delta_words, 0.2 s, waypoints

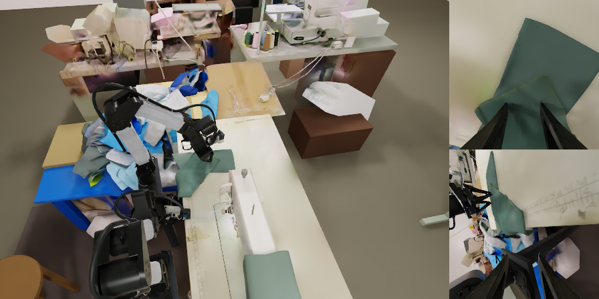R -210 835 471, 25 61 75, -7 79 -61, 42. L -80 850 712, 28 95 15, 51 -2 -86, 46. Camera 875, 0 75 66, 100 0 0

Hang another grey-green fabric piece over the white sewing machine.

R right 0 open 2 L left 7 down 5 near 3 tipleft 1 close 1
